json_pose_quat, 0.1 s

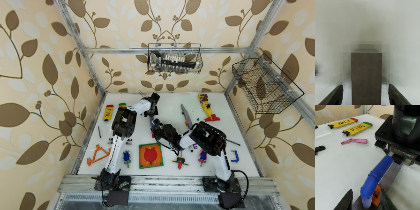R 340 86 62, 64 69 -33, 74 -67 0, 36. L 486 114 22, 34 6 -94, 19 -98 1, 62. Camera -124 31 871, 64 3 -77, 2 -100 -2
{"right": {"position": [0.340, 0.086, 0.062], "rotation": [0.231, -0.747, -0.330, -0.528], "gripper": 0.036}, "left": {"position": [0.486, 0.114, 0.022], "rotation": [0.013, -0.981, -0.092, -0.173], "gripper": 0.062}}

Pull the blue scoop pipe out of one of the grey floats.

{"right": {"position": [0.341, 0.086, 0.062]}, "left": {"position": [0.484, 0.113, 0.019], "rotation": [0.010, -0.982, -0.089, -0.167], "gripper": 0.061}}
